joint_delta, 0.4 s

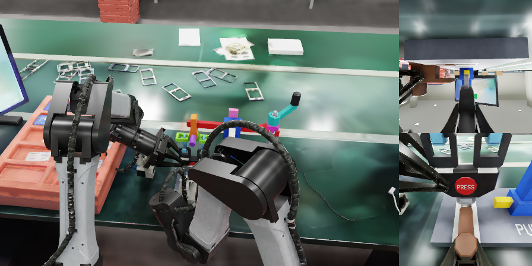R joints 57 114 31 50 52 26, 312 35 40, 94 1 -33, 1 -100 0, 18. L joints 2 123 84 -55 60 -84, 384 67 82, -1 -86 -50, 100 -2 1, 18. Camera -262 -45 730, 76 8 -64, 10 -99 0

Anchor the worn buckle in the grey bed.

R489508507515491491482 L500500500500500500482
